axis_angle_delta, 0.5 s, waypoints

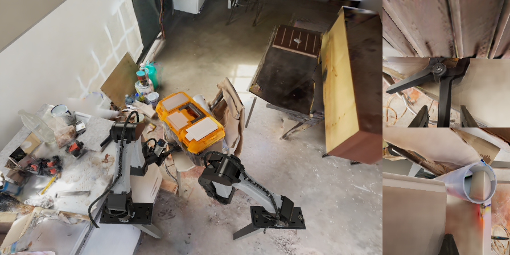R 284 -73 -81, 97 -10 -21, -23 -29 -93, 0. L 349 194 -120, 61 -60 -51, -69 -72 2, 36. Camera -151 34 910, 54 2 -84, 3 -100 -1

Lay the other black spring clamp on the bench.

right position: 0.5 1.4 2.5; rotation: 0.90 -0.42 -0.06 11.0
left position: 0.9 -0.6 -2.2; rotation: -0.48 -0.87 -0.07 1.1; gripper: 3.6
